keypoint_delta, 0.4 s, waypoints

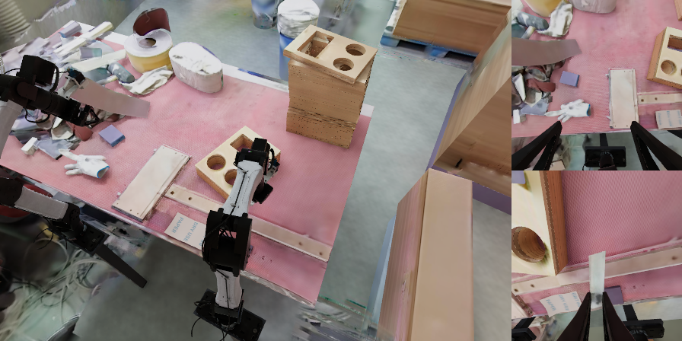R -2 891 486, 1 100 9, 78 5 -63, 17. L -550 708 687, 23 86 45, 90 0 -45, 95. Camera 1016, 0 83 56, 100 0 0

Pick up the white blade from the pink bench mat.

R354500513500498497483496537 L500500500
